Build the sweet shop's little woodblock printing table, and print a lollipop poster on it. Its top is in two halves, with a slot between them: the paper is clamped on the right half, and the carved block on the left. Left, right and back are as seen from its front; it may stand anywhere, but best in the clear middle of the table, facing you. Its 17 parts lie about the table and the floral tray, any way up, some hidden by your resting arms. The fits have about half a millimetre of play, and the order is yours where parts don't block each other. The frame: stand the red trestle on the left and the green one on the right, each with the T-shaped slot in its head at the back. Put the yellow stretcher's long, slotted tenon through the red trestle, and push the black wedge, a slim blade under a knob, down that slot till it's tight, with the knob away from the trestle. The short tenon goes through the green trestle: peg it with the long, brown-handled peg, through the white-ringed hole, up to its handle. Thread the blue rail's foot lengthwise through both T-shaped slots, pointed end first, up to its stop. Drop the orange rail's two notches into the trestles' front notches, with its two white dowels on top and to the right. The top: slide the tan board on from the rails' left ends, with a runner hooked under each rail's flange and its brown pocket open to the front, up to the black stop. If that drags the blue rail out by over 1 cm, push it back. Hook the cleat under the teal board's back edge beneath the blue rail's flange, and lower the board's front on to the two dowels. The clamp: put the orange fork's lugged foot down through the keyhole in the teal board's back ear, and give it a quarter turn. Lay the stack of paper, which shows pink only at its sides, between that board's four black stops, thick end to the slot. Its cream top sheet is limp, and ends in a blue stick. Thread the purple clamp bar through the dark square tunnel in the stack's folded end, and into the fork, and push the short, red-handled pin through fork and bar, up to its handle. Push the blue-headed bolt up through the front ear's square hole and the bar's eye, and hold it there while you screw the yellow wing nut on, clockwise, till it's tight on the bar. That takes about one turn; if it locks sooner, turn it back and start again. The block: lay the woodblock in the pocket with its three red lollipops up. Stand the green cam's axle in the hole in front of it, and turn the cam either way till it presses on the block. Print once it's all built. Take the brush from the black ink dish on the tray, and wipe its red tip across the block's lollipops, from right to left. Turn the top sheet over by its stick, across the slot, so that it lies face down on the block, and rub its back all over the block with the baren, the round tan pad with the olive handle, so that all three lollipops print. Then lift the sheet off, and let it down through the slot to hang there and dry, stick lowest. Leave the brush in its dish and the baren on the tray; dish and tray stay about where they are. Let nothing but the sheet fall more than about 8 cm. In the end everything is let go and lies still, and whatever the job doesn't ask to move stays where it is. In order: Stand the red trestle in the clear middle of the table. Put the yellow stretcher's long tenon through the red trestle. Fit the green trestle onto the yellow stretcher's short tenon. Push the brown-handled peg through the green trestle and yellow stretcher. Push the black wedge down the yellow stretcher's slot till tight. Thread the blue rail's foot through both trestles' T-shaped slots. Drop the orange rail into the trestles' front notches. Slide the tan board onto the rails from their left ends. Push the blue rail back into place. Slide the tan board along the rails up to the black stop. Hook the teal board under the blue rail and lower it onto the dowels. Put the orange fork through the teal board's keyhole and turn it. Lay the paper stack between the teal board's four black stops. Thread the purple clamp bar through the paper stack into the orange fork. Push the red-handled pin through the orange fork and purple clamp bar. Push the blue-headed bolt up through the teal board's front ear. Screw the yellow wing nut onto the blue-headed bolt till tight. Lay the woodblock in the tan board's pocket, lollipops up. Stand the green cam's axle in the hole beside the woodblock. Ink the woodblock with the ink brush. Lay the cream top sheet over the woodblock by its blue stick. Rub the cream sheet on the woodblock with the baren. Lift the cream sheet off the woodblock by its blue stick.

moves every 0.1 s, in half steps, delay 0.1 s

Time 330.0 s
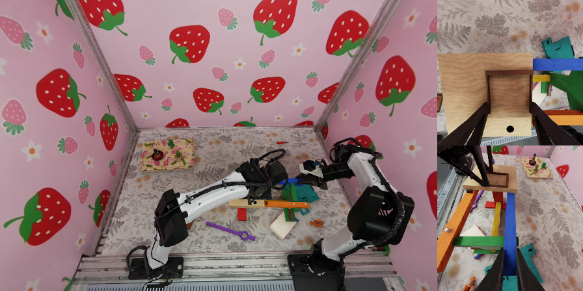C550 R582676349425565510506491599020 L537677337516593533599487491067

R507478488502498491490 L503472505507502495490
R507478488504498493490 L502472507508502496490
R508478491504498493490 L502472507508502496490
R506478490504498493490 L502472507508502496490
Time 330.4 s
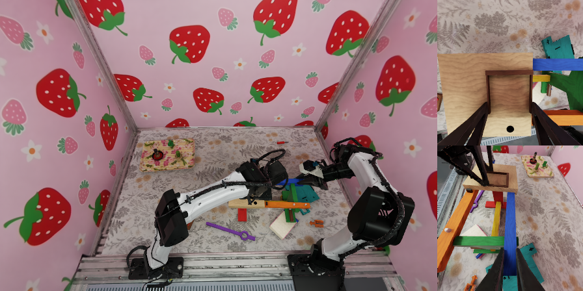C550 R582676348425566510506492599020 L537677336516593533599486491067

R506478492504498495490 L501472508508502496490
R504480495 L498472512510502498490
R500484497 L496476515511502499490
R497488500 L493478515513502500490
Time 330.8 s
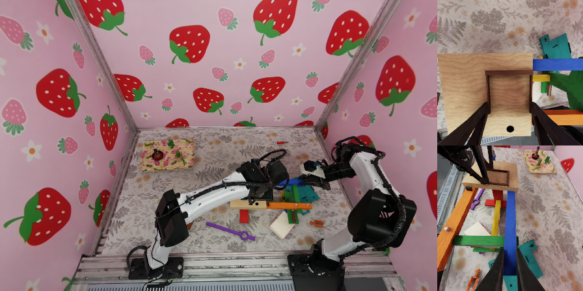C550 R583674347428569509505492600020 L538676335518593531598484490067

R496490502 L491480516512502502490
R494490500 L491480516512500502490
R494492500 L490480515510500501490
R493494499 L491482514510500501490
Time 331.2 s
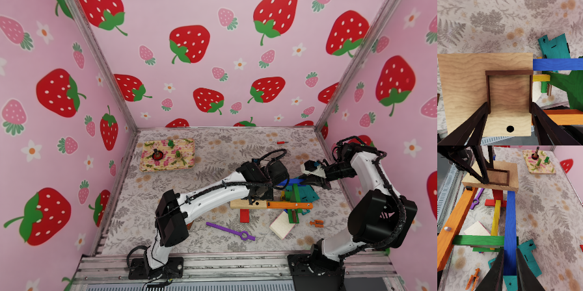C550 R583674347428569510505491599020 L538675336518593532598484490068

R494496498 L491486511507500501490
R494498498 L491486511507500501490
R495498496 L492486509507500501490
R497498495 L494488508
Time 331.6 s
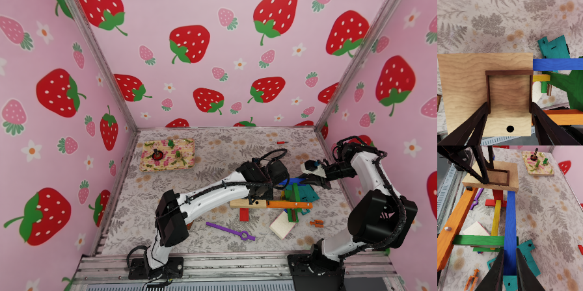C550 R583674348428568511506490599020 L538675336518592534598485489068

R495500493 L493488505
R496500492 L495490503
R496502492 L496492502
R498502490 L499496502
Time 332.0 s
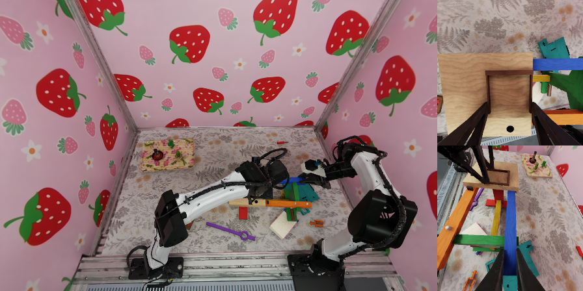C550 R583673348427567512506488599020 L538674337517592535598486488068

R498502490
R498502490
R498502490
R490502497 L492498506
R482502503 L487498512
R473504511 L479498519500502497490
R469504518 L474500525
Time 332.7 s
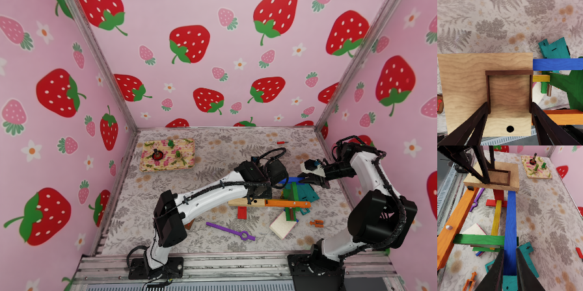C550 R581672349426566511505489599020 L535673337516592536598487488068

R465506526 L473502532
R466508531 L473506538
R466510537 L475506542
R467512540 L474508543502500494490
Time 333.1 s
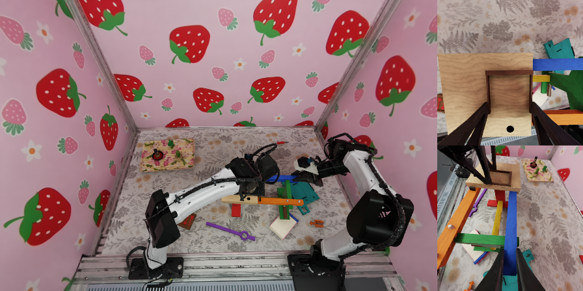C550 R574672351425566510504490599020 L529673340516592535598487488068

R467516543498502499490 L475508545503498497490
R467520545 L478510544
R470528548497500503490 L480512546503496503490
R469532550496498505490 L480514546502494504490
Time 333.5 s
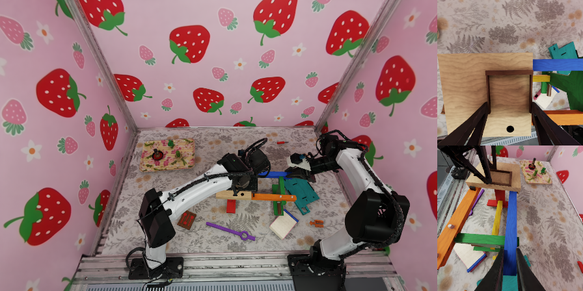C550 R569673356425565510504490599020 L524673345515593535599488488068

R470536551496496507490 L481514544502492507490
R472540552497496510490 L483514545501492508490
R473542553497496510490 L484514550502492510490
R475542557499496510490 L487514552504492511490
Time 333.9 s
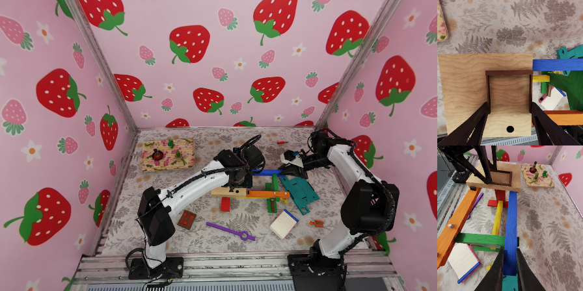C550 R564676360421561504500494600020 L519674348510594533599492492068

R473538561504498508490 L485512555505492509490
R468534560504498508490 L481512557505492509490
R465530557505500507490 L479510556505494507490
R466526555505500504490 L481508554506496505490
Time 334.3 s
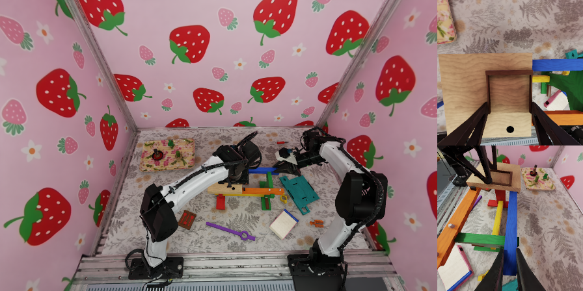C550 R560679365419558501498495600020 L515675352506595532600496494068

R477524546505502504490 L488508548507496504490
R480522543 L491508545506498502490
R481520539 L491508542506498502490
R481520539 L492508540507498501490
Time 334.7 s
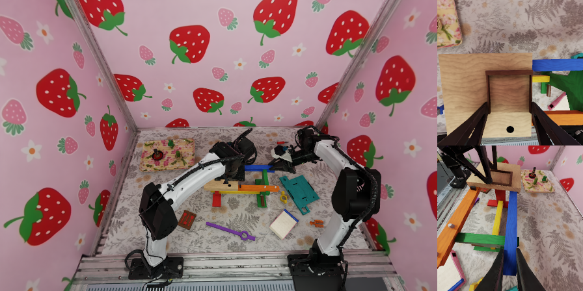C550 R556680368418557501498495600021 L512675355504595532600497494068

R483524536 L495512537506498500490
R487526531 L497514534506496500490
R490530528504502498490 L501520530
R492536525 L504524527
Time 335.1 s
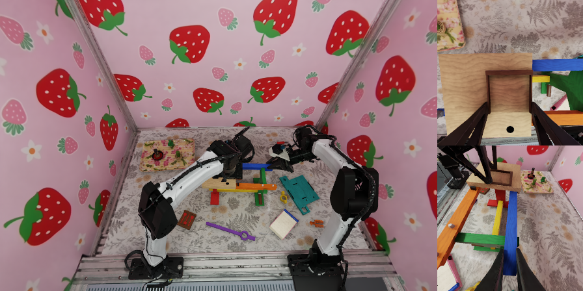C550 R555680370418557502498494600021 L510675356504595532600498494068

R493538523 L503528524503496500490
R495540522 L503528521
R493538520 L503522521
R493534520 L505520519
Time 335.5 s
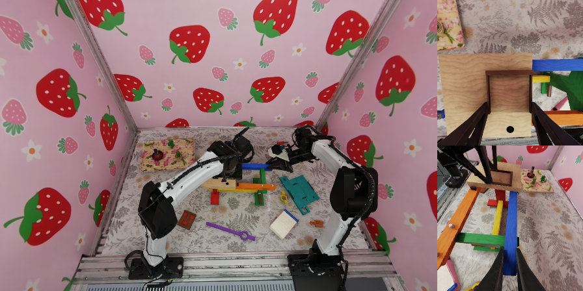C550 R555682370418557502498494600021 L510677357504594533600498494068

R495532519 L503518518
R495530519 L503518518
R495530519 L503518518
R495530519 L503516518
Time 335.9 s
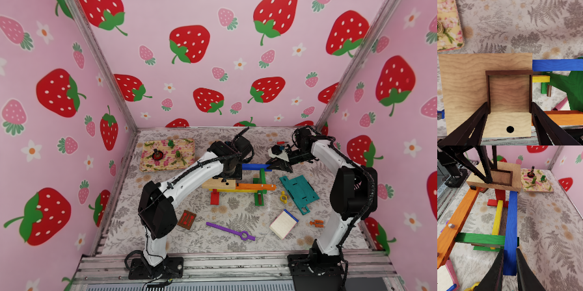C550 R555682371418557502498494600021 L510677357504594533600498494068

R496526517 L504514517
R499520517 L507510516
R503514515 L511508515
R502514513 L511508515
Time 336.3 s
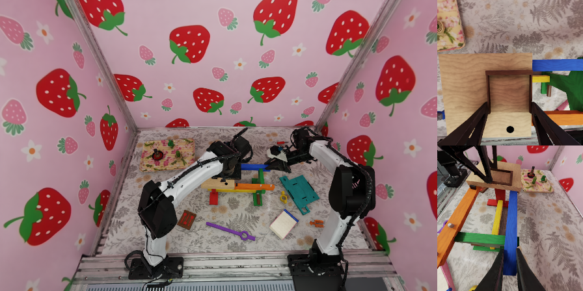C550 R554684371417556502498493600021 L509678358503595533600499494068

R502514510 L511506512
R504514508 L511506509
R503512505 L510506506
R503512505 L510506506
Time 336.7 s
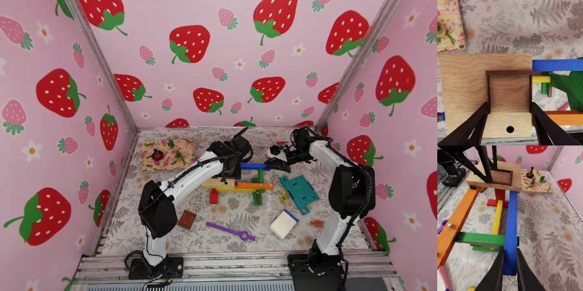C550 R554684372417556503498492600021 L509678359502594533600499494068

R503512505 L510506506
R503512505 L512504505
R505512504 L510504503
R503512503 L510504503
R503512503 L510504503
R503512503 L510504503
R503512503 L510504503
R503512503 L510504503
R503512503 L510504503
R503512503 L510504503
R503512503 L510504503
R503512503 L508506499503500497490
R503512503 L508508496
R503512503 L508510494504502498490
R503512503 L506512492
